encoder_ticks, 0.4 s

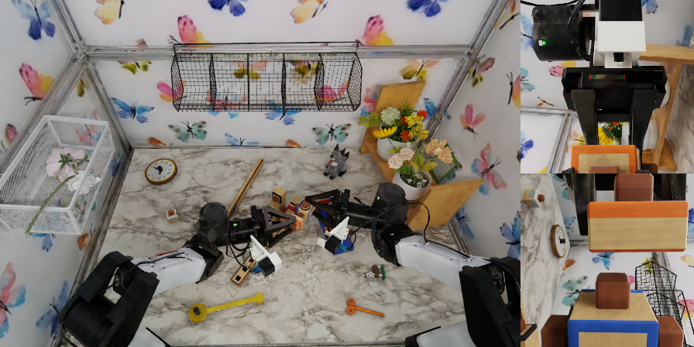R joints 13 84 39 40 -55 -91, 325 -65 229, 32 94 -6, 8 4 100, 31. L joints -33 88 36 57 49 82, 262 -12 239, 15 -99 4, -6 -5 -100, 30. Camera -120 62 867, 65 0 -76, -1 -100 0
2194,3009,2489,2508,1418,1014,31,1675,3051,2453,2694,2603,2980,30

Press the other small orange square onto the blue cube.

2194,3009,2489,2508,1418,1014,15,1674,3076,2472,2682,2601,2990,15
